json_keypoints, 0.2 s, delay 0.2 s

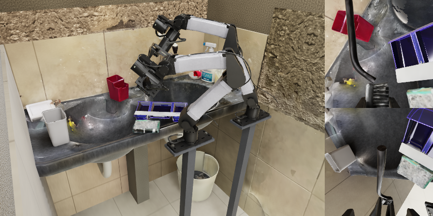R 320 194 265, 7 63 -77, -37 -70 -61, 55. L 235 284 193, 81 -12 -58, -53 -56 -63, 22. Camera -682 735 663, 75 -45 -49, -51 -86 0
{"right": {"points": [311.8, 117.8, 357.0, 334.2, 220.1, 287.4, 306.2, 167.6, 241.7]}, "left": {"points": [137.7, 298.3, 262.4, 223.4, 272.5, 179.8, 245.8, 296.0, 206.3]}}

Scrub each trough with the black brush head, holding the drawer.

{"right": {"points": [321.0, 142.4, 327.6, 341.6, 240.6, 256.2, 319.6, 204.1, 221.1]}, "left": {"points": [137.7, 298.3, 262.4, 229.3, 278.7, 186.7, 240.0, 289.9, 199.3]}}
